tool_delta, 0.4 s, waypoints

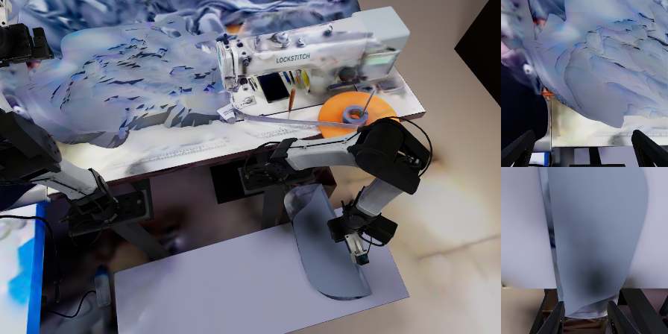R 288 987 277, -1 100 -1, -95 -1 -30, 42. L -503 502 545, -12 87 48, 97 0 24, 95. Camera 1145, 0 88 47, 100 0 0

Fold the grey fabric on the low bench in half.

R498499500501498502501 L500500500
